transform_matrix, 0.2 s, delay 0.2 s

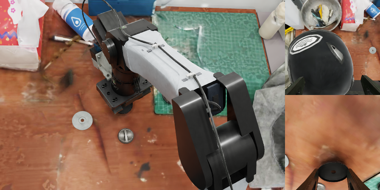R 362 -63 20, -1 0 -100, 54 -84 0, 47. L 281 279 299, 47 2 -88, 1 -100 -2, 92. Camera 8 0 798, 43 -13 -89, -6 -99 11
right matrix: 0.841 0.541 -0.013 0.362 0.541 -0.841 -0.005 -0.063 -0.013 -0.003 -1.000 0.020; gripper: 0.047
left matrix: 0.883 0.009 0.469 0.281 0.000 -1.000 0.020 0.279 0.469 -0.017 -0.883 0.299; gripper: 0.092

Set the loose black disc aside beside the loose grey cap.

right matrix: 0.849 0.529 -0.012 0.364 0.529 -0.849 -0.010 -0.070 -0.016 0.002 -1.000 0.018; gripper: 0.033
left matrix: 0.883 0.008 0.470 0.281 -0.001 -1.000 0.020 0.279 0.470 -0.018 -0.882 0.300
